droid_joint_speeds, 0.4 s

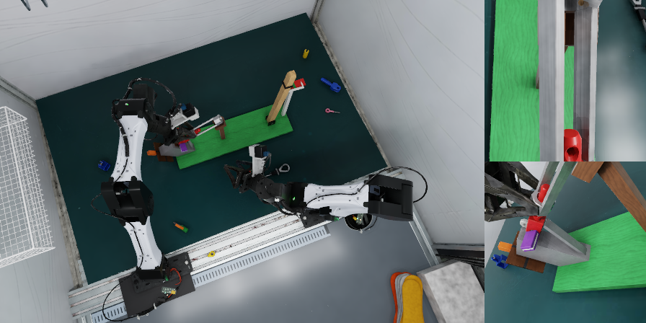R joints 62 69 22 27 30 56, 231 -38 146, 82 49 -30, 19 -72 -67, 56. L joints -18 132 122 -82 46 73, 384 55 142, -23 -68 -69, -97 10 23, 28. Camera 9 12 1093, 23 -8 -97, -34 -94 0

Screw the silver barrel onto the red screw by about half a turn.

[0.00, 0.00, 0.00, 0.00, 0.00, 0.00, 0.38, 0.00, -0.02, -0.04, 0.07, -0.01, -0.02, 0.30]
